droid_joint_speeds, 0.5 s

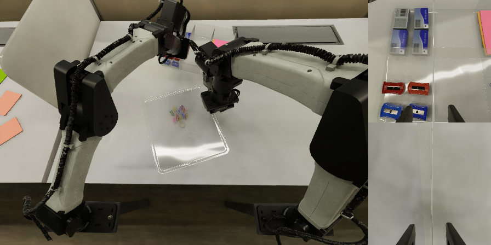R joints 32 120 94 -65 0 14, 335 -103 47, -2 -2 -100, 31 -95 1, 33. L joints -27 147 134 -35 -7 -8, 590 27 84, 64 -19 -74, -29 -96 0, 36. Camera 64 -2 552, 41 2 -91, 1 -100 -2

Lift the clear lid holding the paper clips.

[0.00, 0.04, -0.14, 0.19, 0.00, 0.00, 0.67, 0.01, 0.11, 0.04, 0.11, 0.02, 0.02, 0.63]
